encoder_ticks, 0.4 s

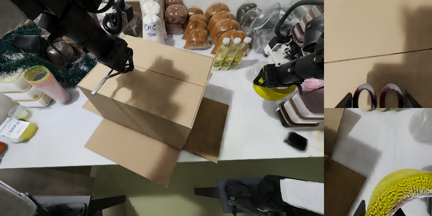R joints -11 81 68 -48 -6 -13, 342 -392 181, 49 -1 -87, 0 -100 1, 28. L joints -31 110 123 -76 1 1, 366 71 275, 37 -26 -89, -58 -81 -1, 60. Camera 45 -21 542, 51 -4 -86, -8 -100 -1
1924,2973,2822,1499,1977,1904,28,1694,3301,3452,1178,2054,2060,60

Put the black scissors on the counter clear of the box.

1930,2997,2688,1629,2010,1981,0,1771,3180,3330,1196,2076,2088,44
